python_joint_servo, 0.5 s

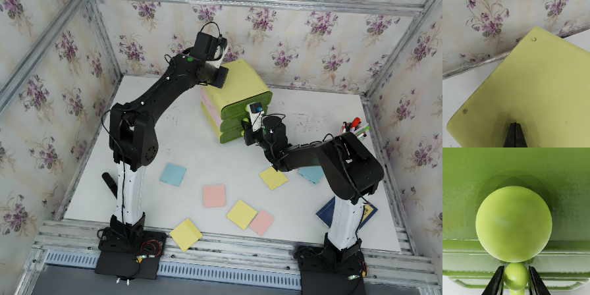R joints 33 111 51 41 1 1, 434 -24 115, 81 50 -32, 52 -85 -1, 23. L joints -22 119 115 -40 -1 0, 528 90 240, 68 -27 -68, -37 -93 -1, 0. Camera -196 28 875, 56 3 -83, 9 -100 2
right.servo_j([0.581, 1.944, 0.896, 0.707, 0.026, 0.022])
right.gripper.move(0.023)
left.servo_j([-0.384, 2.069, 2.010, -0.690, -0.018, 0.000])
left.gripper.move(0.000)

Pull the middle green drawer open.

right.servo_j([0.583, 1.846, 0.753, 0.767, 0.028, 0.025])
right.gripper.move(0.000)
left.servo_j([-0.387, 2.074, 1.996, -0.717, -0.012, 0.002])
left.gripper.move(0.001)
